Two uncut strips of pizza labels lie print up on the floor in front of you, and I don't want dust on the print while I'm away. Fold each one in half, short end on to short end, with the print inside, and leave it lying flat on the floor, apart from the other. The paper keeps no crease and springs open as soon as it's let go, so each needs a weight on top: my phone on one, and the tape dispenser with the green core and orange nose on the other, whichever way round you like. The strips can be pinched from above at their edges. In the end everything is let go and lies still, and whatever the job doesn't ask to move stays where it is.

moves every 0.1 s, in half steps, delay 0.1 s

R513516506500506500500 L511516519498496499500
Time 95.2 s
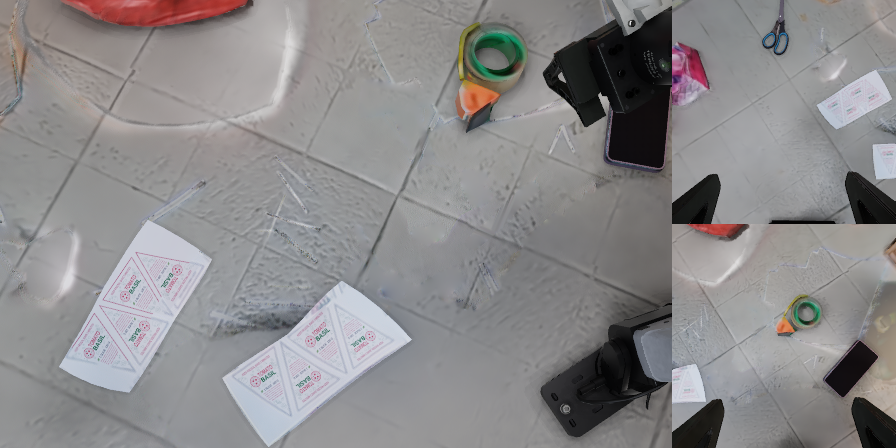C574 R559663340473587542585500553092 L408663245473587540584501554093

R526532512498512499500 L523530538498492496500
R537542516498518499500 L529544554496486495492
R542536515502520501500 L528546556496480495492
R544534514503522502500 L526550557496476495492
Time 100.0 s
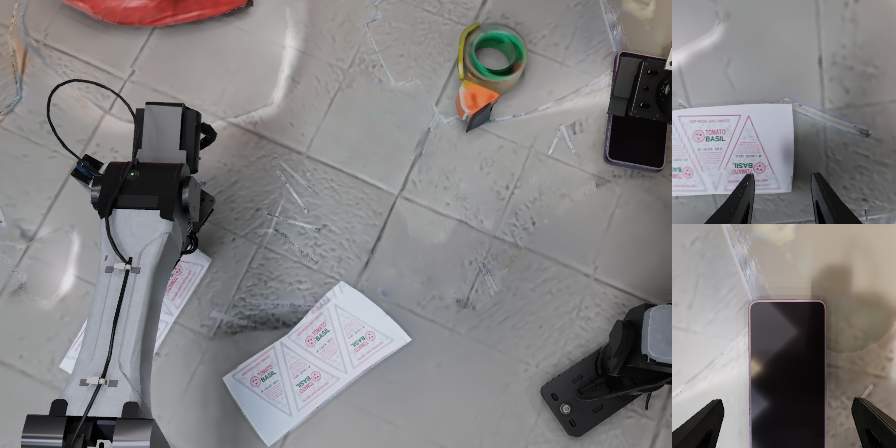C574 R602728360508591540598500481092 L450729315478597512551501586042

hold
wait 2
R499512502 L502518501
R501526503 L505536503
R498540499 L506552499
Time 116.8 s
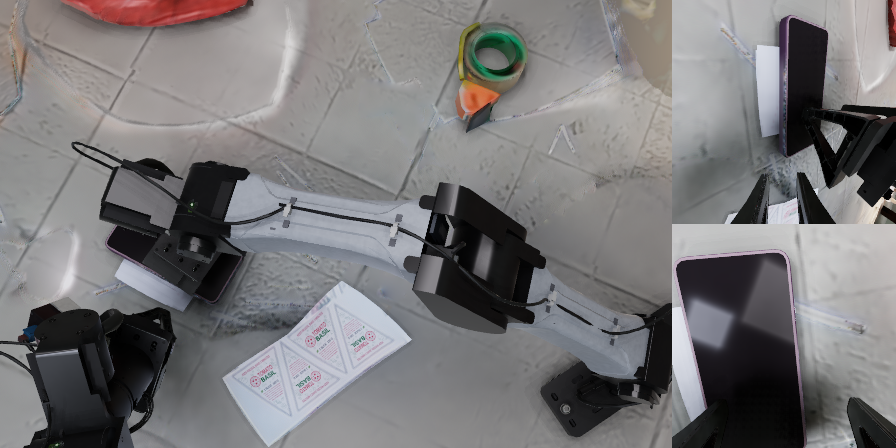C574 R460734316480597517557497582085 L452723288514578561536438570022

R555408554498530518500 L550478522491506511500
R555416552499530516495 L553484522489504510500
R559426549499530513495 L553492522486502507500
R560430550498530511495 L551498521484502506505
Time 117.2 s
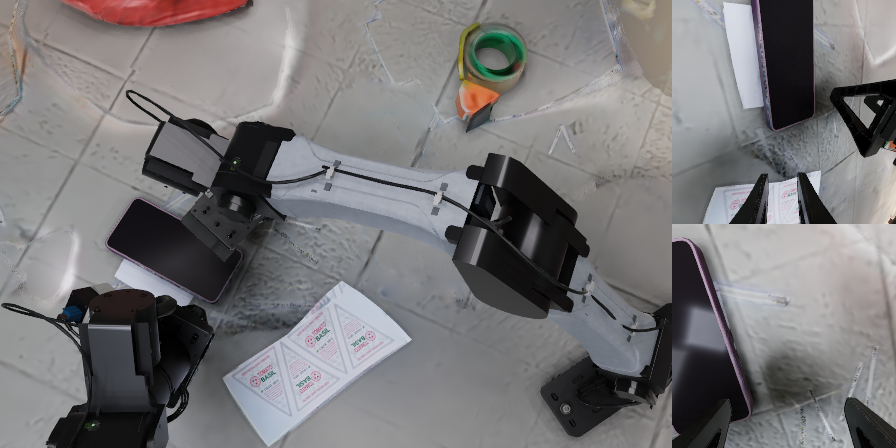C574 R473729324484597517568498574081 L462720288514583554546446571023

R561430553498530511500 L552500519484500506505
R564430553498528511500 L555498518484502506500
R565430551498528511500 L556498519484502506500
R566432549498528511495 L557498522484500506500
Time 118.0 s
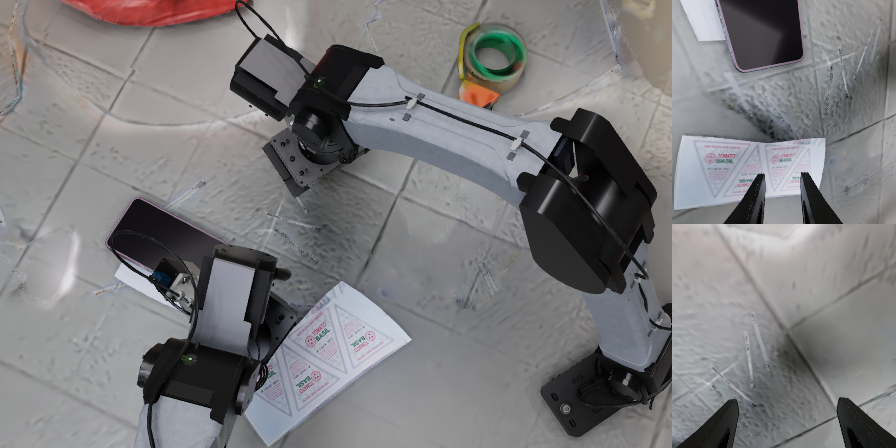C574 R497725338493599513584498554071 L482719288511594533558467574027

R569438549500528507500 L561502520484502506506
R569440549502528508495 L561504520484502506505
R569442549502528508495 L562506518484502506500
R569442549503526507495 L565506518484502506500
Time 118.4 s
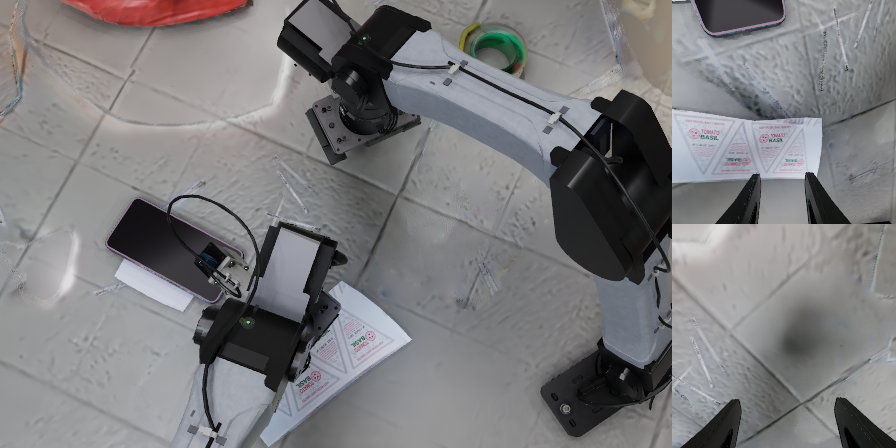C574 R510723345498599511591497542067 L492718288508597522564478574034

R567442548503526507500 L565508518484502506500
R567442548503526507500 L567508517484502506500
R568440550503526507500 L566510516483502508500
R565438554506526506494 L569512515483502508500
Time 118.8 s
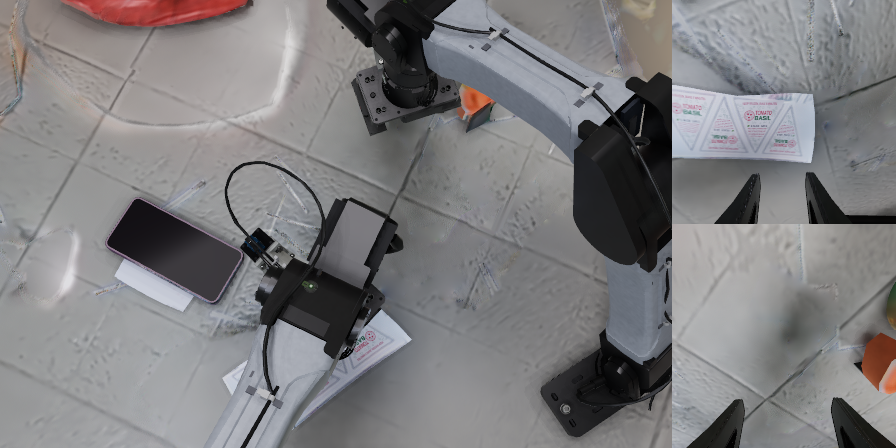C574 R523722351503600505595495530063 L502717288505599511568489572035

R562434559509524508494 L569516515484502506500
R559432564511524509495 L563530517487502506506
R561434565510524506500 L556542512487502506506
R562438563510522506500 L540558509491498504500
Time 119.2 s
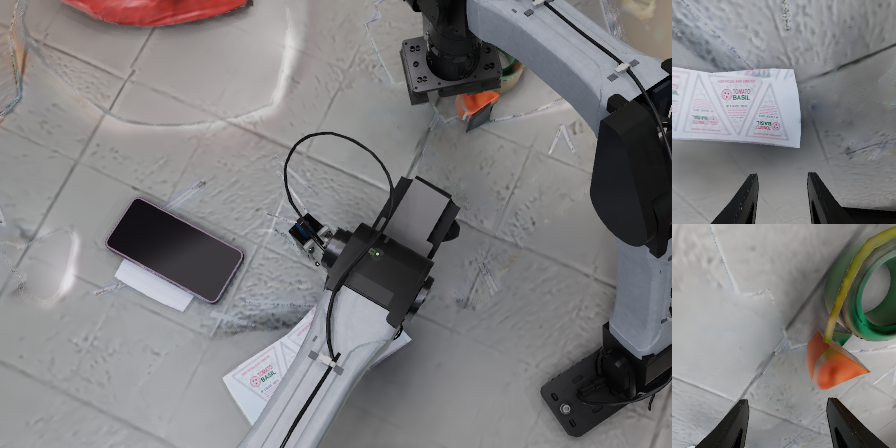C574 R536720358506600501598494516056 L512718289501600503572498569039

R562446563510522504500 L526568507494496501500
R566456561506522502495 L513562506494494501500
R567462562504522500495 L507560500493494503500
R569466563504522498495 L506552499493494503500
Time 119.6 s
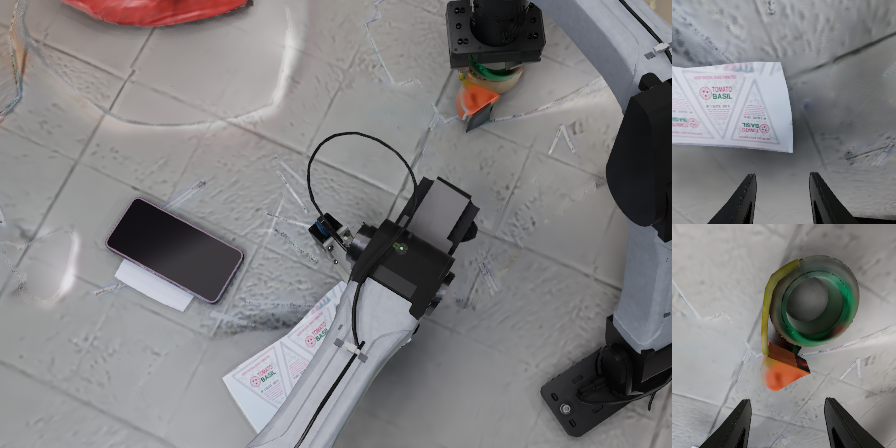C574 R548715365507600499600493504052 L515723290500600501573499568040

R567466562506520499500 L504544498493494503500
R546468551508514498500 L504538498493494503500
R538482541508512498500 L506536499494494501500
R531492537508510498500 L506536499494494501500
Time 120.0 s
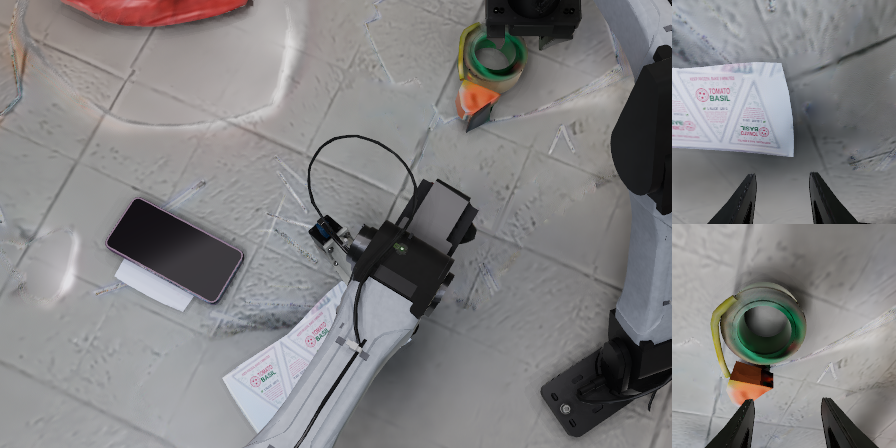C574 R558715371508600495599492494049 L515724290500600501573499568040

R532498535508510498500 L504536498493494503500
R529492533508508498500 L503530495493496503500
R519492529511506498500 L504518498
R509494527513502499500 L504504500
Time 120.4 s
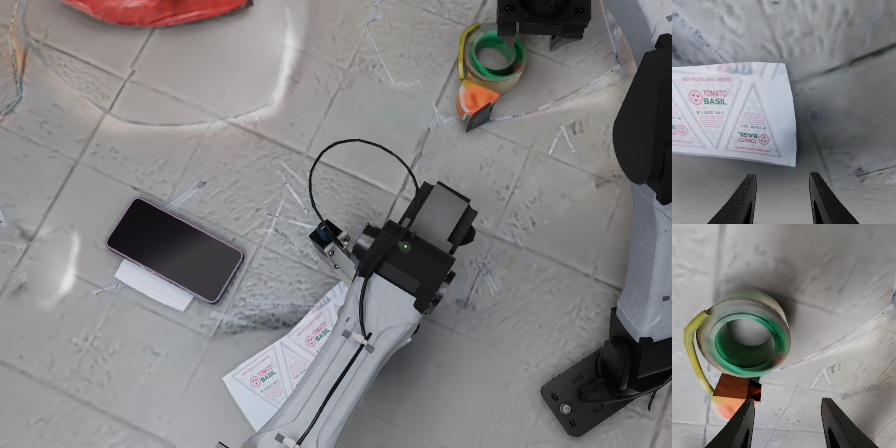C574 R562718372509599492599491490049 L515729289498600498572502570040

R508496521513502499500 L503498502
R510500514508502498500
R511500509507502497500
R511498512507502497500
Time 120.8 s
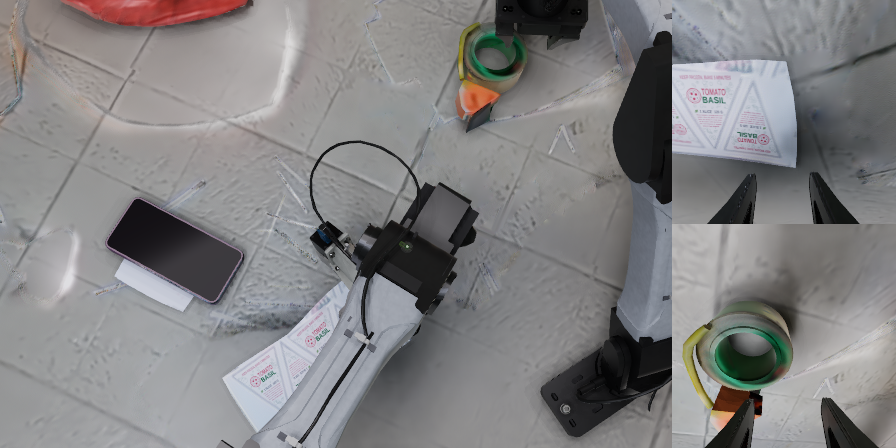C574 R561720374508599494599491490049 L516729289498600498571503570040

R510496511507502497500
R511492512508502498500 L502496501
R510490511506502499500 L502496504
R510484511506502499500 L502496504
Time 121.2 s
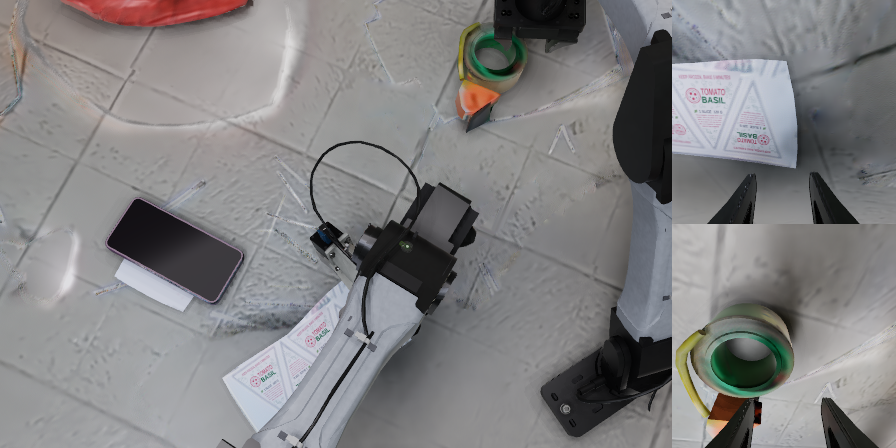C574 R562722374508599494599491490049 L516730289498600498571503570040

R509482513508502498500 L502496504
R509482513508504498500
R509482513508504498500
R509482513507504500500
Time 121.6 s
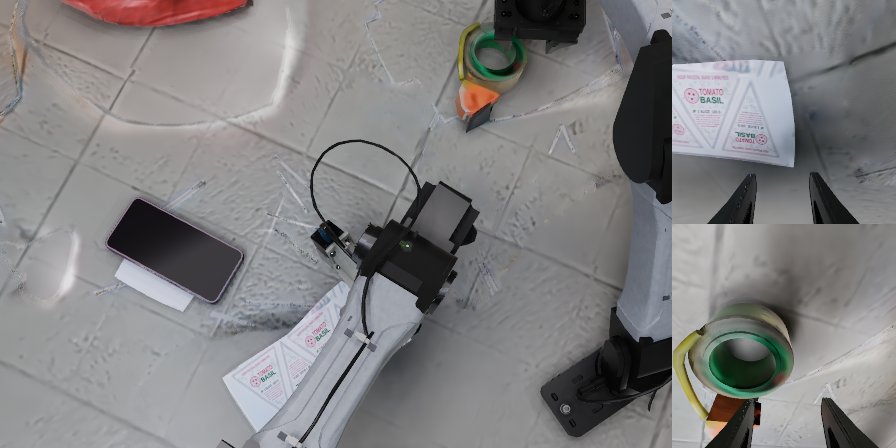C574 R562723374509599494599491490049 L516729289499600498571502570040

R507482512507502500500
R502482511507502500500
R499482509506500502500
R496484510506500502500
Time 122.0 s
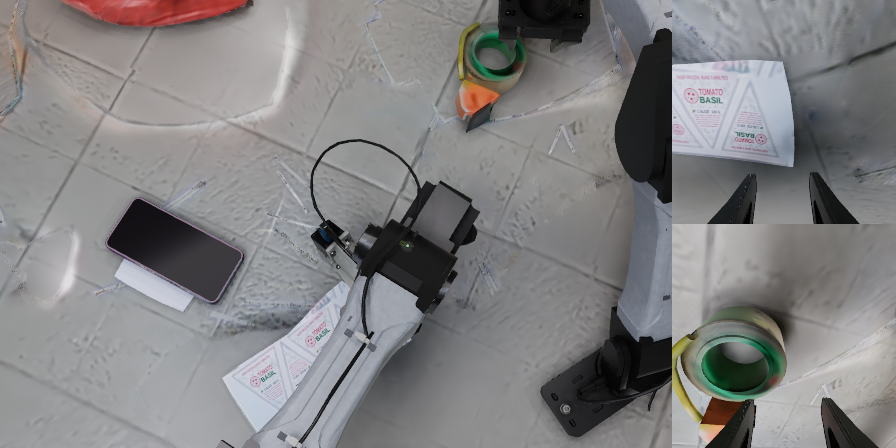C574 R563722374510599494599490489049 L516729289499600498571502570040

R497484508
R497486505
R498488503
R498490503
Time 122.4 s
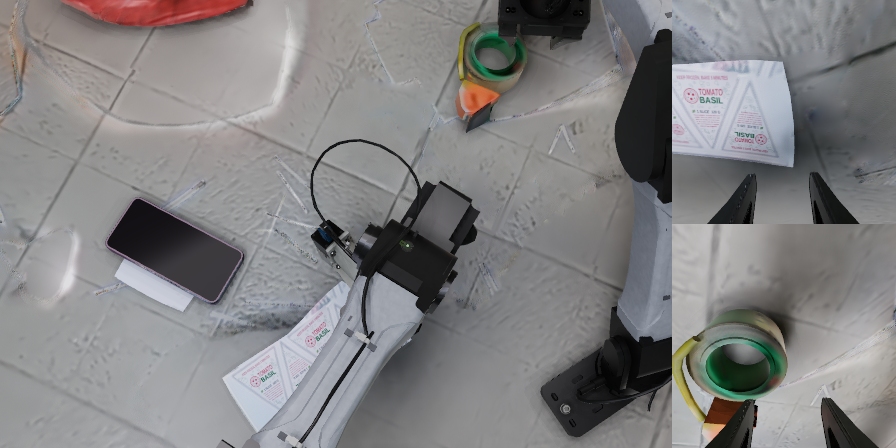C574 R563722375509599496599490489049 L516729289499600498571502570040

R499492502
R498496499
hold
hold
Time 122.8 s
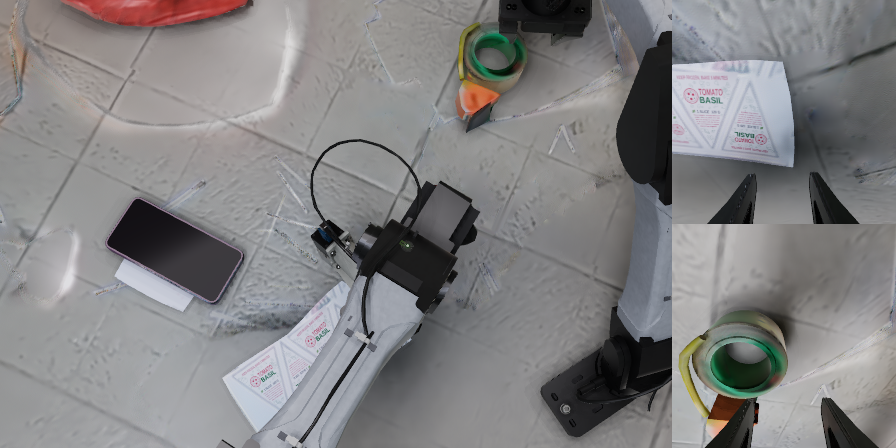C574 R563720376509600497599491489049 L516729289499600498571502570040

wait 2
R496518495 L503518499
R494536491 L507536500
R496554483 L504554498
R501568477489502498500 L496568488493498503500
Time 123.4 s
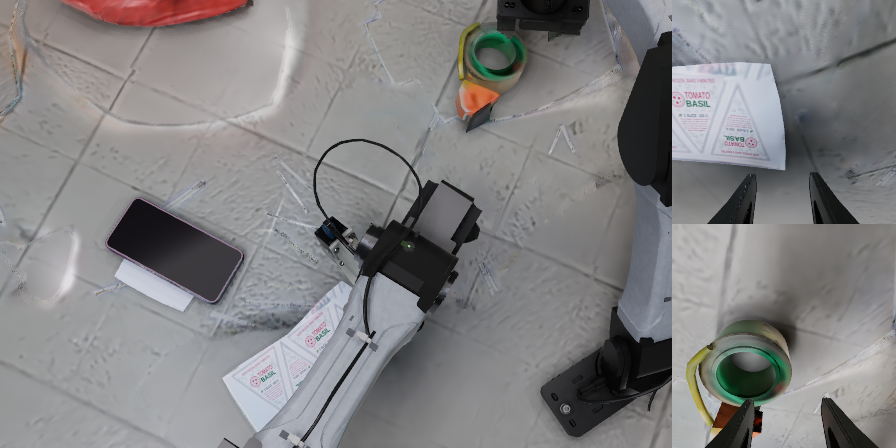C574 R562722377508600501599492488049 L518731291501600501572499570040

R501572477489502498500 L491568485493498503500
R500576478489500498500 L491562485493498503500
R502576475488500497500 L490554486495498504500
R502574475486500496500 L491550487495498504500
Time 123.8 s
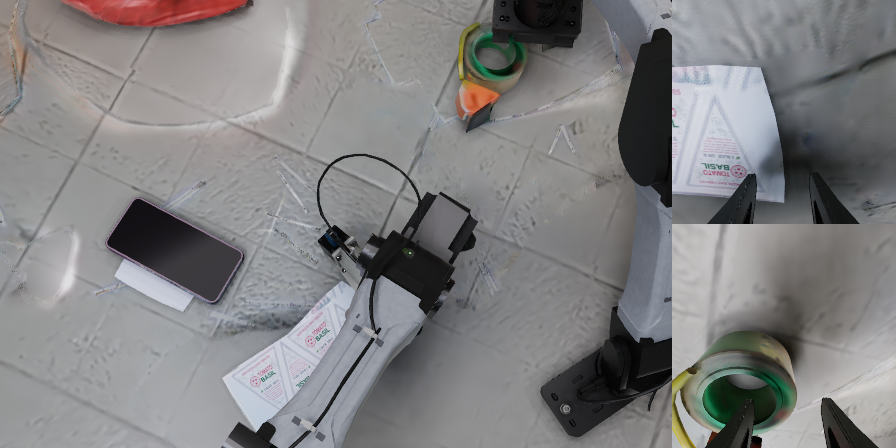C574 R562729378508600503599493488049 L518740291500600501572499570040

R503562473486500496500 L490538486495498504500
R501556472483500496500 L490538486495498504500
R502552471483500496500 L488538485495498504494
R503548473483500496500 L488538485493498503494
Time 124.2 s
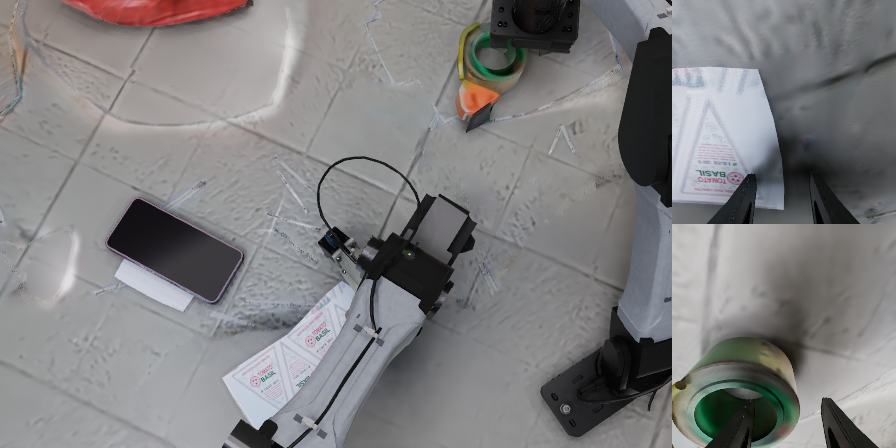C574 R562731378507600504599493487049 L518740291500600501572499570039

R501550472483500496500 L490538486493498503489
R501548472483500496500 L491540487493498503492
R502544475486500496489 L491540487493498503488
R499528483491500499489 L491540487493498503492
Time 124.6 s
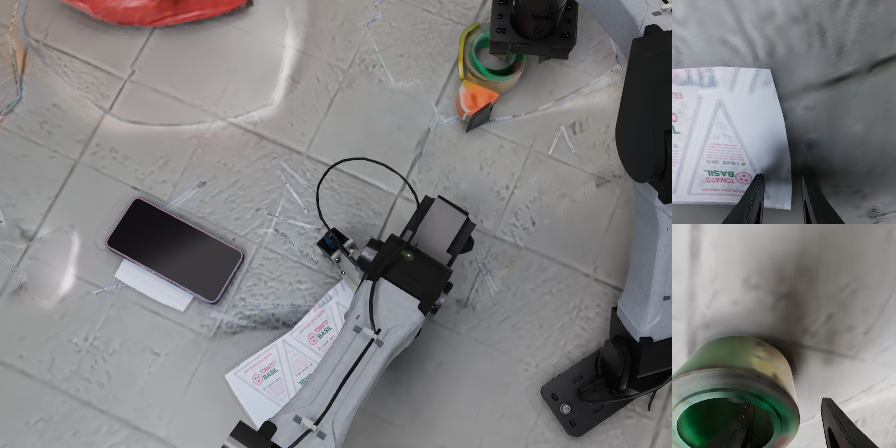C574 R563735376508600499599492487046 L518740291500600501572499570027

R497510493496498500486 L493542488493498503489
R497504498498498499491 L491542487493498503492
R497502498500498500487 L491542487493498503490
R498500499500498500491 L491544487493498503493
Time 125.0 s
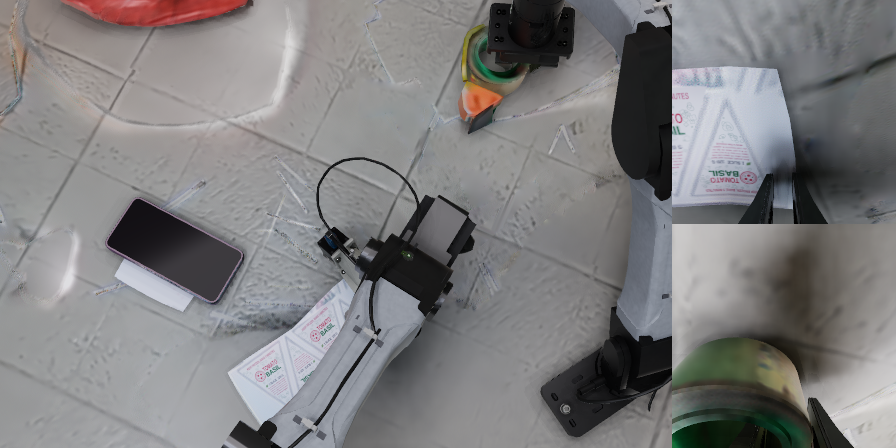C574 R563737374509600497599491488028 L518740291501600501572499570014

R500500500500500500475 L489544484492498505488
R500500500500500500478 L487544482491498506492
R500500500500500500478 L486544481491498506493
R500498500500500500478 L486544481491498506493
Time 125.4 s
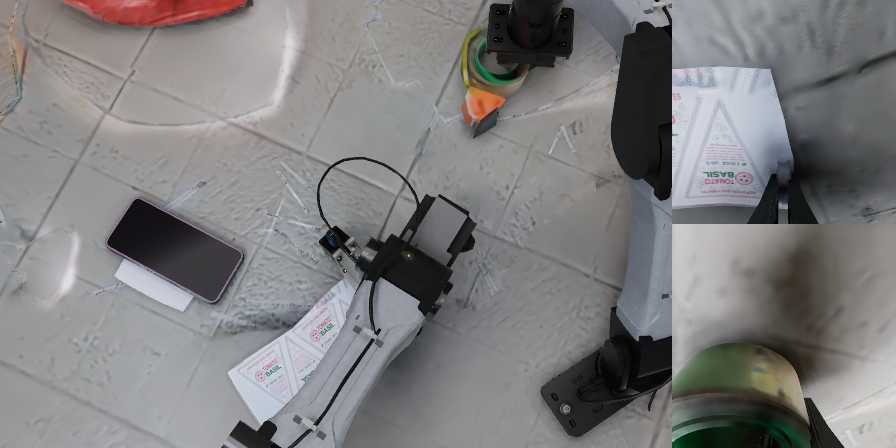C574 R563737374509600497599491488023 L518740292502600502572497570008

L486544481491498506493
R500474500 L486518481491498506493
R500448500 L486492481491498506493
R496412502502488501490 L481456478489498502493
R488382519511476505490 L480422480491500499493
R474392514517472506490 L481402488502500489493
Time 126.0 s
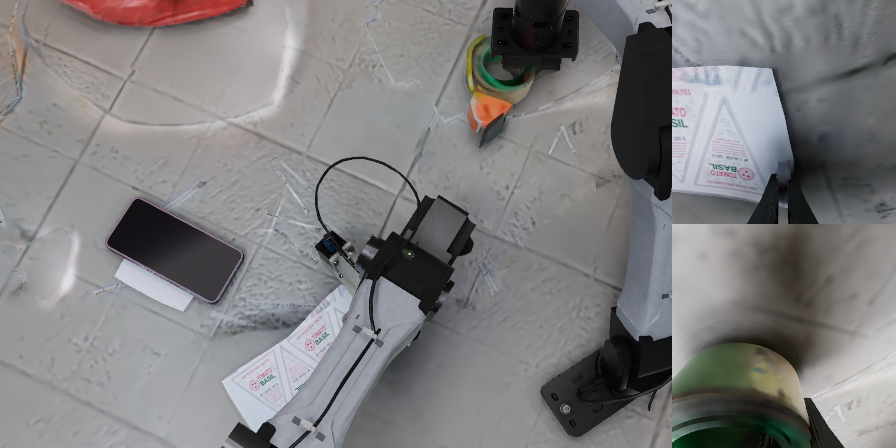C574 R564733370511599489599488490023 L516738288498600496572504569008

R463408498519470507490 L479390492511502483493
R463420491519474507490 L475392491512500481493
R464432475516476505490 L466394483512500481493
R467446462511478505490 L460404474508502484493
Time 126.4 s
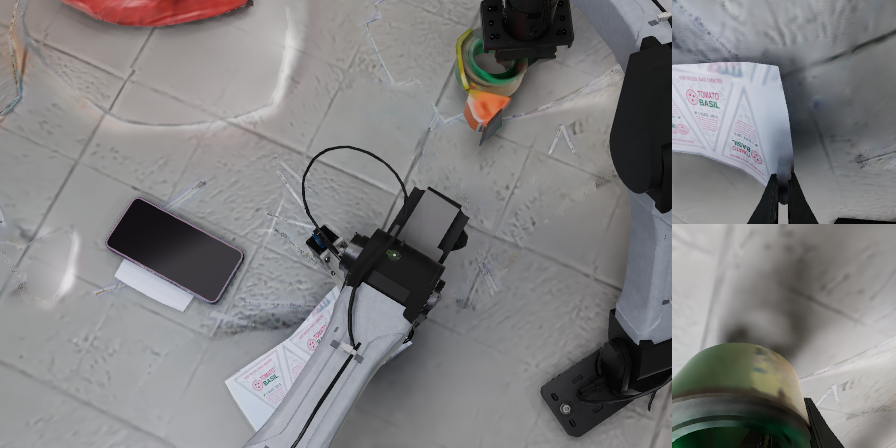C574 R558725369510599494599490503023 L515725287505600499572497569008

R470456462510482504490 L462416471507502485493
R466456464511482505490 L463412472510502485493
R465456466513482506490 L463408469510502485493
R467454470513482506490 L463416472508502484493
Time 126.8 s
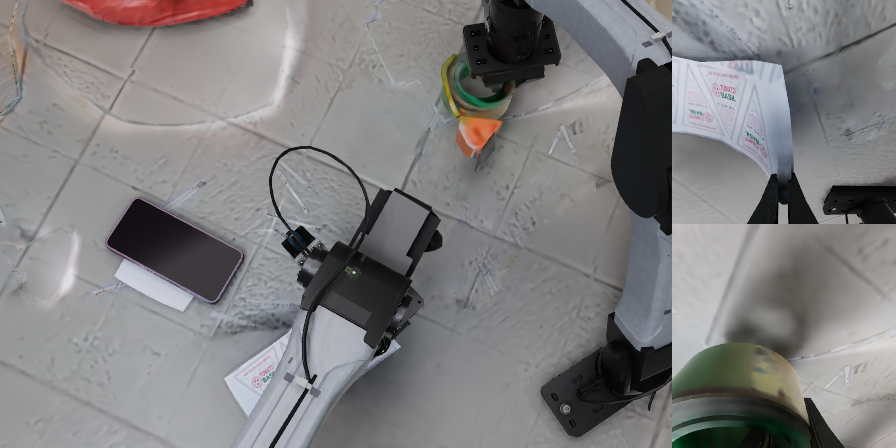C574 R553724361512599493599489513023 L511713284512599503573489568008

R467454470513482506490 L465420473508502484493
R470458473513484506490 L466430471506502487493
R471460474513486506490 L471438472505504489493
R477460480513488506490 L473444476506502490493
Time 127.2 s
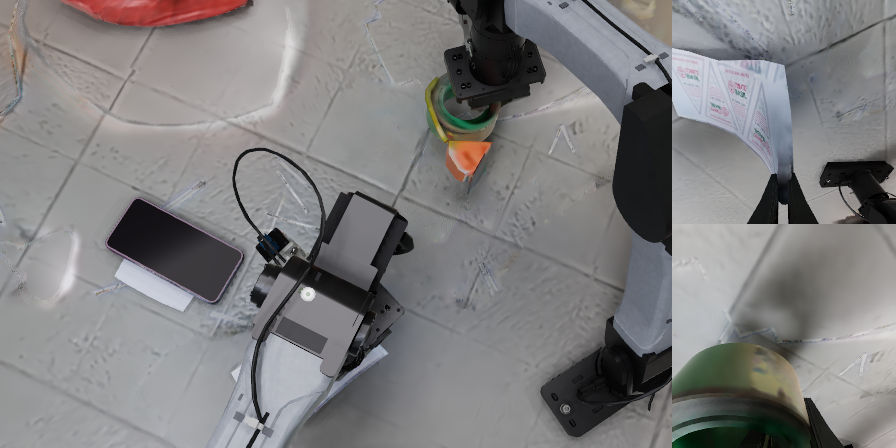C574 R548723354512599494597489522023 L506703281518598506572482567008

R485460493513492506490 L480460480505502492493
R486462496512494508490 L480464480504500493493
R487462494512494508490 L480468480502500494493
R485462490512492508490 L479468482
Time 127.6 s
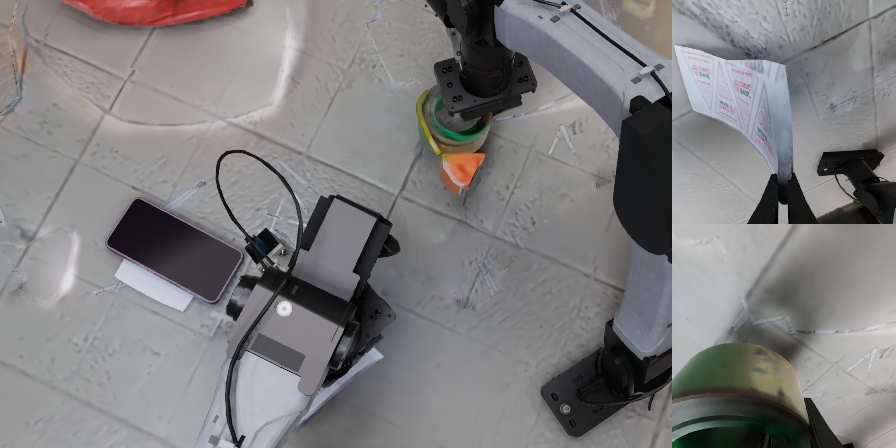C574 R545723351512599495596489526023 L505698280522597508572479565008

R484462492512492508490 L480466483504500493493
R484462495512494508490 L483462486507500493493
R484464495512494508490 L482460484507500493493
R485464493512494508490 L482462484506500494493
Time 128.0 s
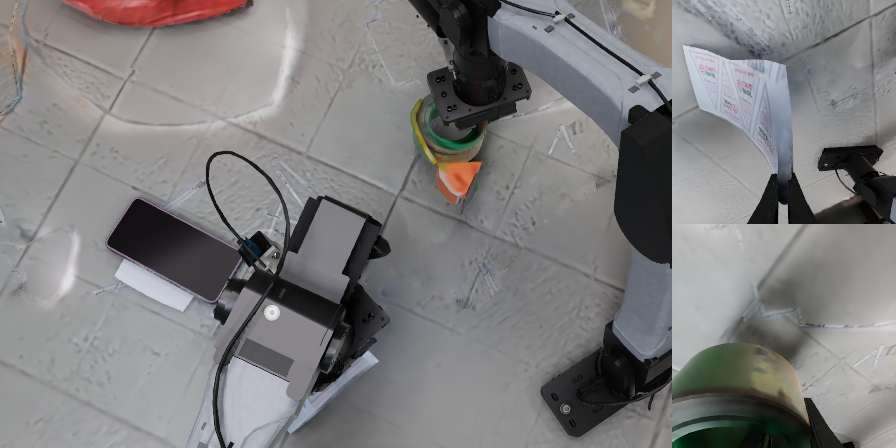C574 R544722348513599495595489529022 L504696279523597508572478565008

R489464498512496508490 L484470485505500496493
R493462503512498508490 L486474489
R496464507512498508490 L486476489
R496464507512498508490 L486476489
